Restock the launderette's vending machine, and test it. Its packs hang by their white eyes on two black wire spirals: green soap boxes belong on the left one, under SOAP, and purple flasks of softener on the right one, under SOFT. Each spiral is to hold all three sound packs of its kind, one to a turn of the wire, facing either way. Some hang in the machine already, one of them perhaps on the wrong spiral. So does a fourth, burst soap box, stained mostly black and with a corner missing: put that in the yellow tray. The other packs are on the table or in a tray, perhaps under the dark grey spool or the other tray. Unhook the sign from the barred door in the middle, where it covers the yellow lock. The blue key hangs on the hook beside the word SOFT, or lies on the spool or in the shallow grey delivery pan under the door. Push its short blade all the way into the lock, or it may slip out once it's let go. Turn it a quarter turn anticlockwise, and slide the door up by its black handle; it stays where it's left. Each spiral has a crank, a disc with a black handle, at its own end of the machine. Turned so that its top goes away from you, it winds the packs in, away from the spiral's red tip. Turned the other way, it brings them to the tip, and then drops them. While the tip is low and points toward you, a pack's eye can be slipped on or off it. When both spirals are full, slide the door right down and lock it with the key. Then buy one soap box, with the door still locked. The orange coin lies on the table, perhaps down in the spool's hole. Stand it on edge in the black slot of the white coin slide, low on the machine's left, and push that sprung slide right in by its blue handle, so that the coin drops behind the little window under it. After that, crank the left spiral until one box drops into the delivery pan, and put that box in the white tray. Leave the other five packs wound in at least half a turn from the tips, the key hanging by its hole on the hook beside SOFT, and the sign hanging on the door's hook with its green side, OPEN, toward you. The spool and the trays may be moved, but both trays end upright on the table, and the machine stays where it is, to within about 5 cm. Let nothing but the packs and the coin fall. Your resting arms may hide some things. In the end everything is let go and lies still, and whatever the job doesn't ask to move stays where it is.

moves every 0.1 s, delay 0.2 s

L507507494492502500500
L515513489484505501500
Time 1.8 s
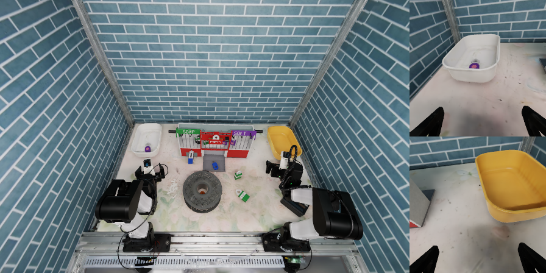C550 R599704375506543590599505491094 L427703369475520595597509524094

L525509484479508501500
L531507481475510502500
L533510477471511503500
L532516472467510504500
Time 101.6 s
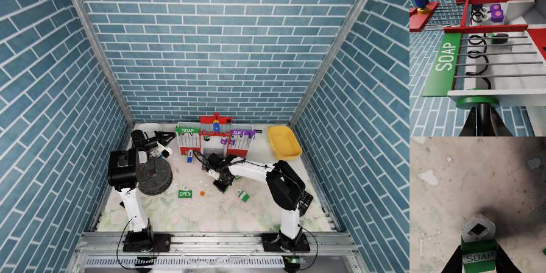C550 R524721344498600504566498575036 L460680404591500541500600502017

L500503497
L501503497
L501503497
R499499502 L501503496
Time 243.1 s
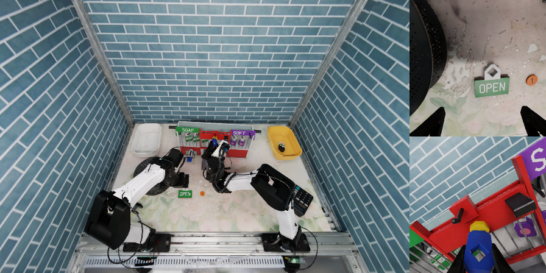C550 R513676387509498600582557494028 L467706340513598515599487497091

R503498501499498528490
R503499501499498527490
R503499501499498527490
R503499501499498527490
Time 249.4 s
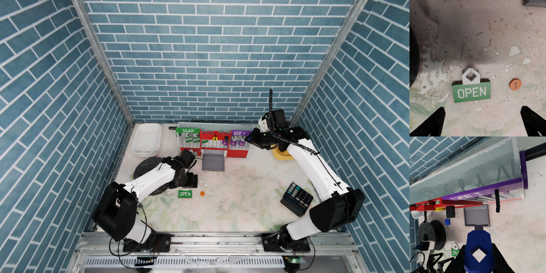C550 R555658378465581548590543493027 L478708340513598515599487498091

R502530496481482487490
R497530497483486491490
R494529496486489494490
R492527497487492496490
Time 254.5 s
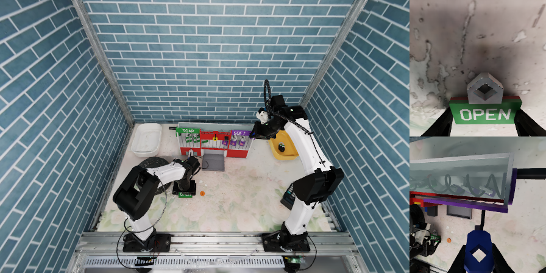C550 R558659383468588534594533505027 L475724335499600497600501497071

R492526506494498498490
R492526506494498498490
R494519500495498499490 L497487497498499501490
R496512494497499499490 L495473494497499502490
R497507489498499499490 L499460500502500502490
R497502484499499500490 L506451508508500500490
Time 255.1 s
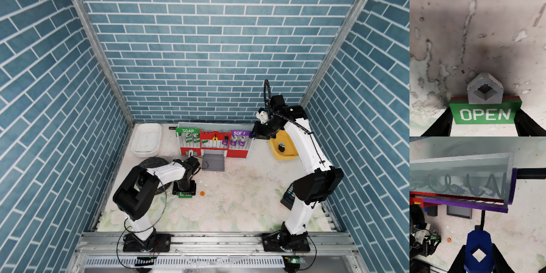C550 R558659383468588534594533505027 L475723334498600495600502497071

R498499481 L507452510511500499490
R498499481 L513458514516499498490
R498500483496500499490 L516465517521499498490
R497503485495500499490 L520468522525498498490
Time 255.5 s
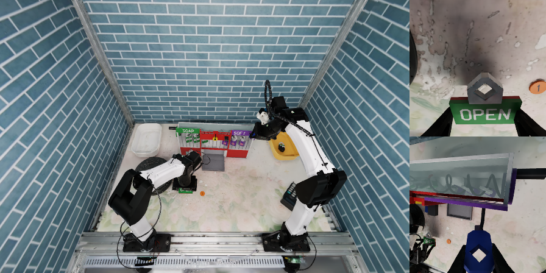C550 R559658382467587537594533506027 L477712338498600504600503496071

R497506485494500499490 L524466529530498496490
R497507485494499499490 L525464533532497495490
R497507485494499499490 L525462534533496494490
R496512489494499499490 L525462534533496494490
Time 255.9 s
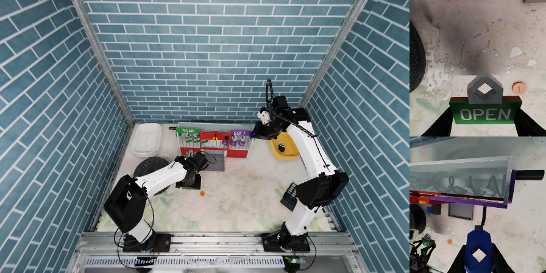C550 R559657382467586538594533506027 L483707342497597525600505494071

R495517493493498499490 L525461533533496494490
R493522497493497499490 L524460533533496493490
R493525500493496498490 L524459532533496493490
R493523500493497499490 L523457532533496492490
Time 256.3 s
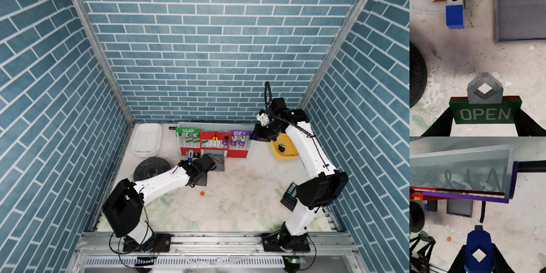C550 R558660380467588535594533505027 L490701349498587549600506494071

R494520501494497499490 L524456531534496492490
R495516501495498499490 L524455530534497491490
R496513501496498499490 L524454530534497491490
R496513505496498499490 L524453530534497491490
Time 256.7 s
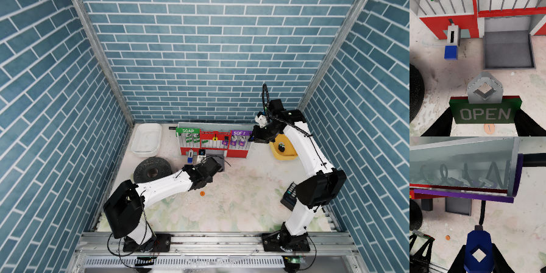C550 R558663380468589532594533505027 L497694356500571570600504496071

R497513508496498499490 L525452530534497491490
R497511512497498499490 L525454528534498491490
R498503514 L525455527533498492490
R499498510 L524454525533499492490
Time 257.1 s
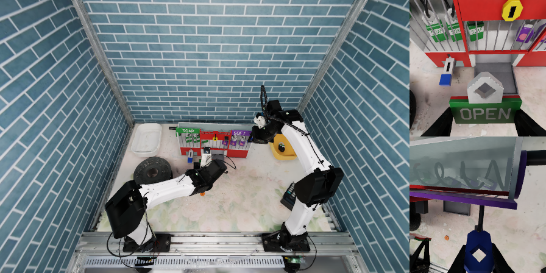C550 R557667382468590529595532504027 L504686363503550587600501496071

R500498504 L525452524533499492490
L520458526527500493490
L516464527522500494490
L512468526517501494490
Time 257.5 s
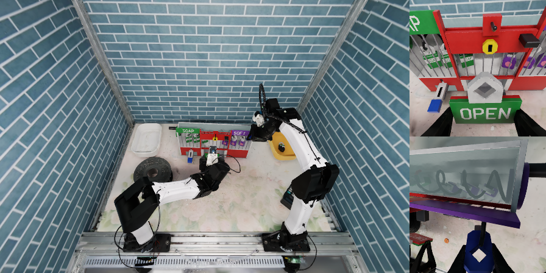C550 R557666384468590530595532505027 L511681370504527596600502495071

L508469521514500494490
L504469520511500493490
L505469518509500493490
L505471518508500492490
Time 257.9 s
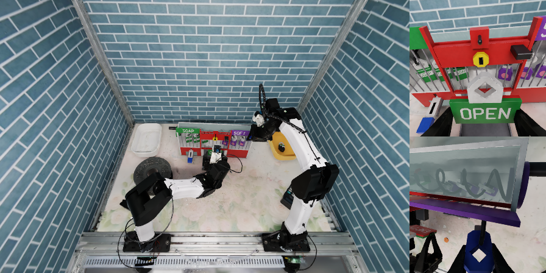C550 R557666384468590529595532506027 L513682376504520598600506494071

L505474516507501493490
L505477515506501493490
L506478514505502493490
L507477515505502493490
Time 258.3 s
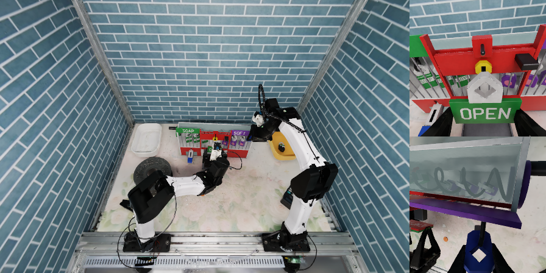C550 R557666384468591528595531506027 L513681379502518598600507496071

L506477512505502493490
L506478509505502493490
L506479506505502494490
L507479506505503494490
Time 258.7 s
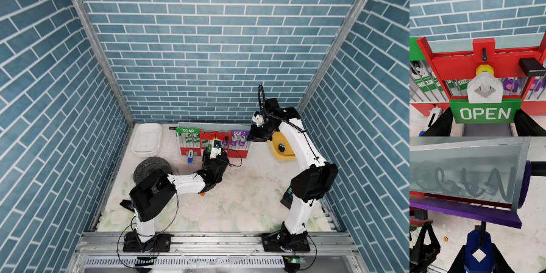C550 R556666384468590528595531506027 L513681381502518598600506497071

L506479506505503494490
L506478506505502493490
L505479505505502493490
L504482503504501494490
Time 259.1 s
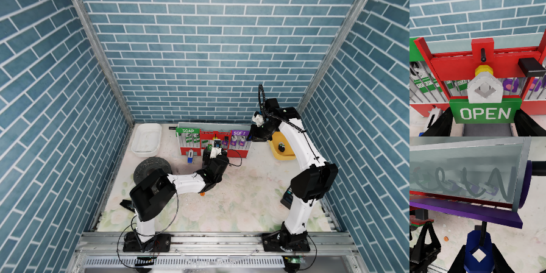C550 R556666384468590528595532506027 L513680382503518598600506496071

L502488501503501496490
L500492500
L499494500
L499496500
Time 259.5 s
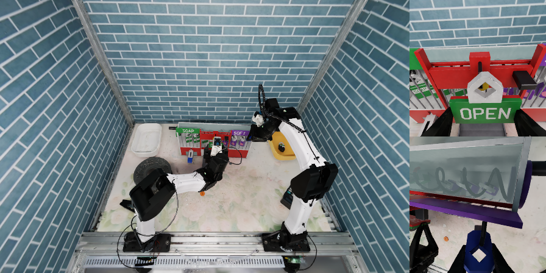C550 R556666384468590528595532506027 L515677383505514599600501495071

L499496499
L499497499
L499497499
L499497499
L499497499
hold
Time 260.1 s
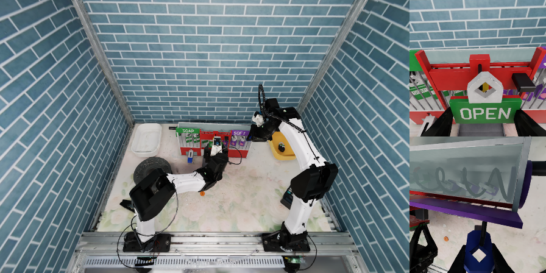C550 R556666384468590528595532506027 L515676383505514599600501495071

hold
hold
L500502500
L500502500
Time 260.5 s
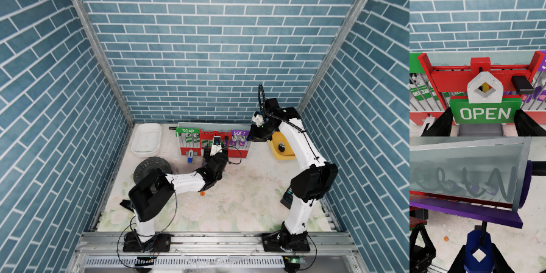C550 R556666384468590528595532506027 L515675383505513599600501495071

L500502500
L500502500
L500502500
L500502500
R500500503 L498502501501500501490
R500500506 L496501502503500502490
R501500509 L496501502503500502490
R501500508 L496503501
R502500506 L497506500
R502498503 L497508500
R503497502 L497508500
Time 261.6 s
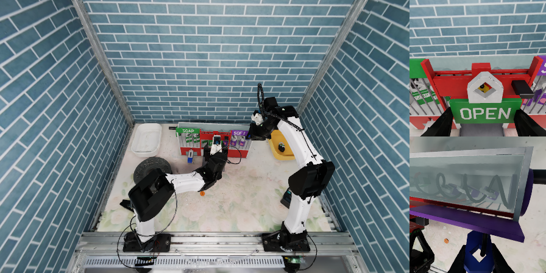C550 R556667387468591528595532506027 L514673384505511599600501494071

R503497501 L497509500
R502497501 L498508500
R502497501 L499506500
R502497501 L501504500
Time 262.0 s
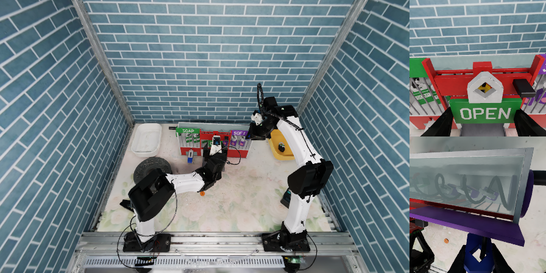C550 R556667387468591527595532506027 L514674384505510599600502495071

R502497501 L501504500
R502497501 L501504500
R501497501 L501504500
R500497500 L501504500
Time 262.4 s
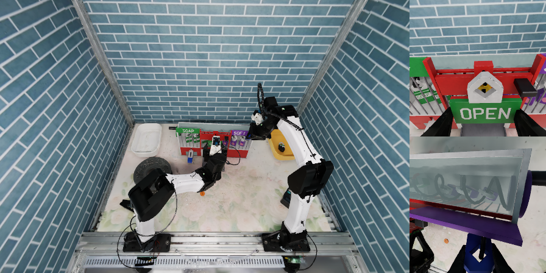C550 R556667387468591527595532505027 L514674384505510599600502495071

R499497500 L501504500
R499498500 L501504500
R499498500 L501502500
R499498500
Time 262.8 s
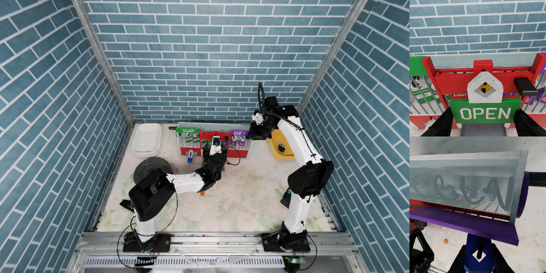C550 R557667387468591528595532506027 L514675384505511599600502495071

R499498500
R499498500
R499498500
R499498500
R499498500
R499498500
R499498500
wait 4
R500500503 L500500502
R499501506502500501490 L501500505
R499501507 L501500505
R499503508 L501499508
R499505510 L500496510
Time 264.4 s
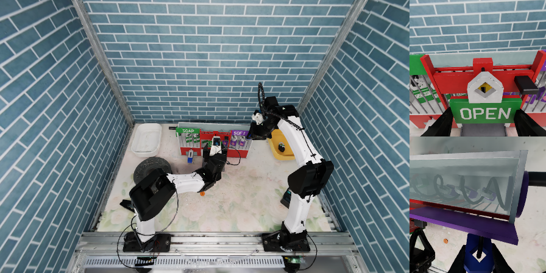C550 R557666387468591528595531505027 L514676384505511599600503495071

R499505510 L500494510
R499505510 L501494507
R499505510 L501495505
R499505510 L502496504
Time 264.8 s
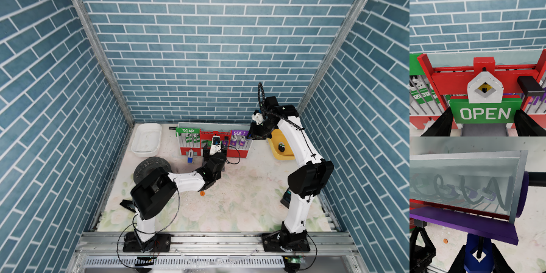C550 R557666387468591528595531506027 L513676385504511599600503495071

R498505508 L502496504
R498505504 L502496504
R499504501 L501496503
R500504498 L500498502
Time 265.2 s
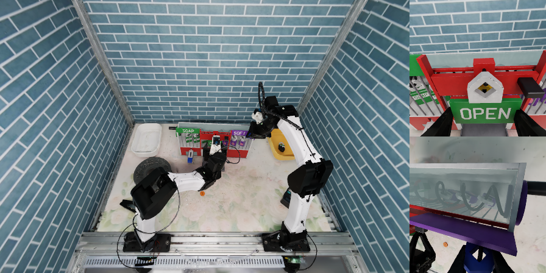C550 R557667390467589531594532507027 L514676386505511599600502495071

R500504497
R501503497
R501503497
R501503497
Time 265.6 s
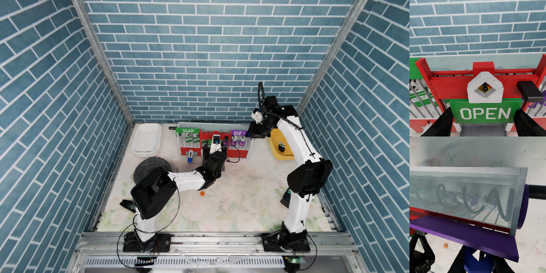C550 R556667390467589531594533507027 L514675386505511599600502494071

R501503497
R501503497
R501503497
R501503497
R501503497
R501503497
R501503497
R501503497
R501503498
R501502498
R501502499
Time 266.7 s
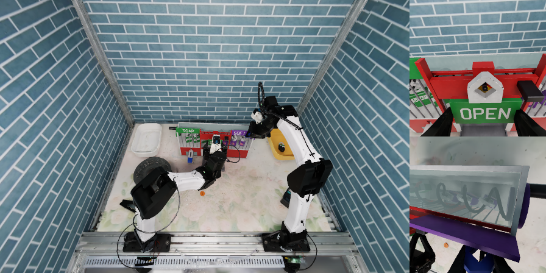C550 R556667390467589530594533507027 L514675386505511599600502494071

R501502499
hold
hold
L501501504
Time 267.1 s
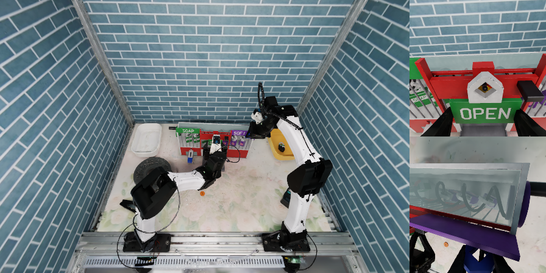C550 R556667390467590529594533507027 L514675386505511599600502494071

L501503507500500499490
L501506509
L501508509
L502505506
L502500503
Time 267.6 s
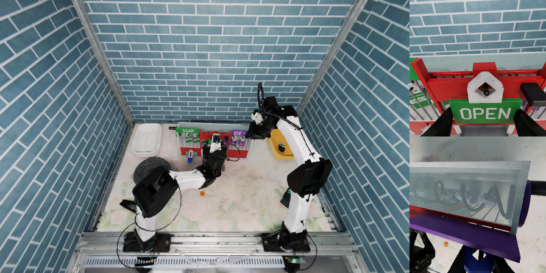C550 R556668389467590529594533506027 L513677389504512599600503495071

hold
hold
R500499501500500500523
R500499501500500500523
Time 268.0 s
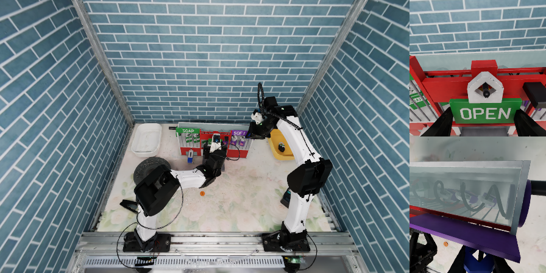C550 R556668389467590529594533506027 L514678389505512599600503495071

R500499501500500500520
hold
hold
hold
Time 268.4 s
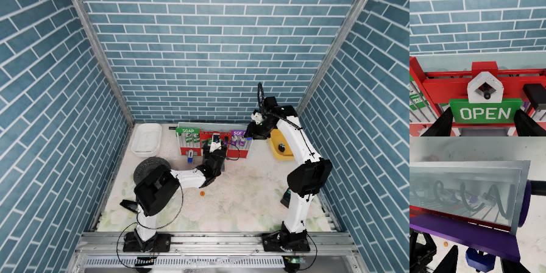C550 R556668389467590529594533506049 L514677390505511599600502495071

R500498501 L500502499500499500521
R500497501 L500502499500499500521
R500497501 L500502499499499501519
R500498500 L502502499
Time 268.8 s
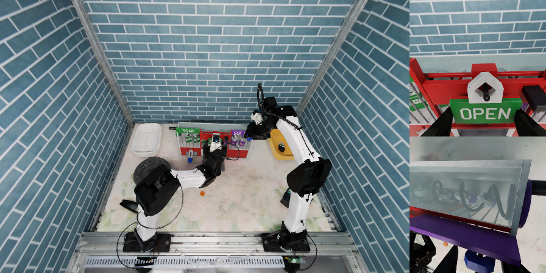C550 R556668390467590529594533506049 L513677390504510599600501496090

L503502499
L503502499
L502502499
L501502499
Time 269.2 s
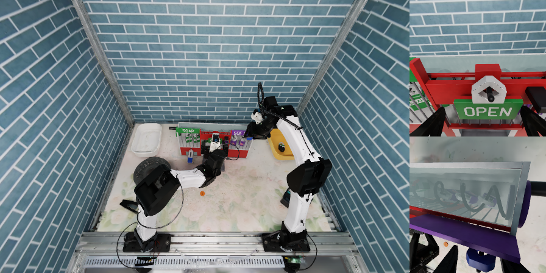C550 R556668390467590529594533506049 L513677390504510599600501496090

R503493493 L501502500
R505486486501500500500
R501487472503500500500 L499499489
R498488459505499500500 L498498478
R497489461506499500500 L497498476
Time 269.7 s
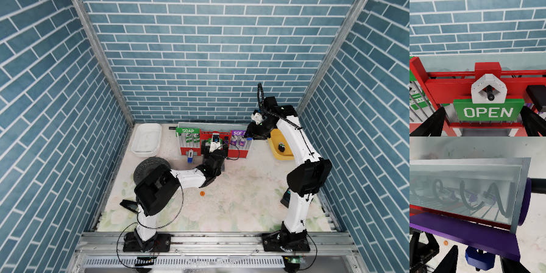C550 R557668387467591527594532506049 L513677390503511599600502496091

R485494472510495500500 L492496466499502500500
R476505481511492500500 L485489464499502498500
R472516481509490499500 L480487462498502497500
R469517483510488499500 L473488465496505494500
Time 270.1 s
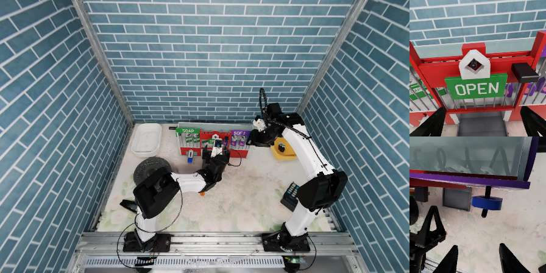C550 R554668374467590529594531511049 L514681381508515598599505491091

R469514486513487499500 L466493467493508493500
R469512487513486499500 L463499470491510493500
R469512487513486499500 L462501472489512493460
R468512487513486499500 L462504473488513493460
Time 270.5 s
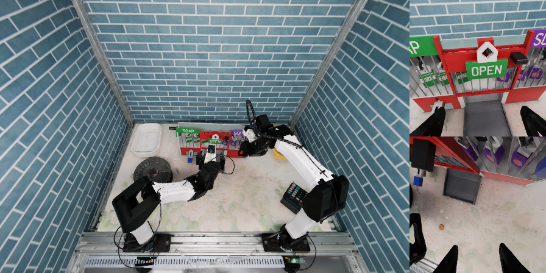C550 R544676366466590527593527526049 L506677370517520597598499483091

R470514486513486499500 L464508471488514493460
R469513486513486500500 L465509470487514493478
R469513486513486500500 L467510469487515493487
R469512487513486500500 L467510468487515494500
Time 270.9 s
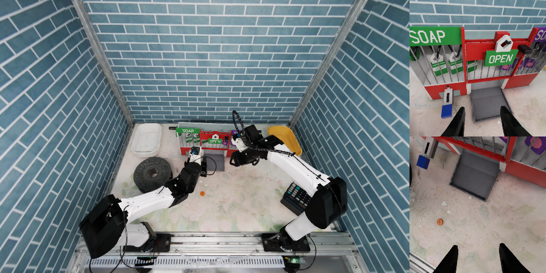C550 R534683359464589527588522542049 L494676363530528591595489472032

R468513486513485500500 L468510466487516493500
R468514486513485501500 L470511464486517493500
R468513486513486501500 L472512464486517493500
R468514485513486501500 L474510471490514495500
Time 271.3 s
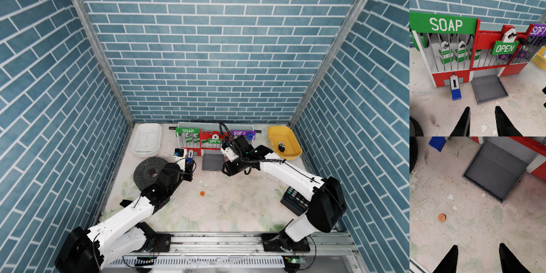C550 R524690353462589527580517557049 L481674356542533585591477464030

R466514485512485501500 L475508477493511497500
R468516486511486501500 L477505483496508499500
R468520485510486500500 L487505487498507500500
R471523486509487499500 L498502490500507500500
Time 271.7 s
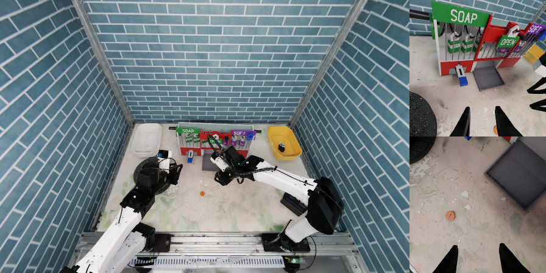C550 R513696345458586528568510572049 L468674350548538579587469463030

R474522486508488499500 L504500493502506500500
R478517490508490500500 L503498495503504500500
R483514492507492500500 L500497498504502501500
R486512493506494500500 L499497498504501501500
